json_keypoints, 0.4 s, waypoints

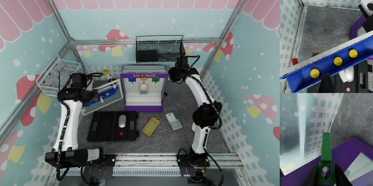R 541 -190 269, 70 21 -68, -63 -26 -73, 26. L 310 331 301, 57 5 -82, 10 -100 0, 0. Camera -126 37 881, 62 1 -78, 0 -100 -1
{"right": {"points": [457.6, -215.5, 351.3, 555.8, -184.0, 285.9, 526.8, -195.9, 252.5]}, "left": {"points": [241.0, 325.0, 399.3, 310.9, 321.3, 301.4, 309.0, 341.2, 301.3]}}

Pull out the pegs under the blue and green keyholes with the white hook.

{"right": {"points": [457.0, -220.4, 355.9, 552.6, -193.7, 286.3, 531.6, -202.0, 262.2]}, "left": {"points": [240.8, 325.1, 399.4, 310.8, 321.3, 301.5, 308.9, 341.7, 301.4]}}
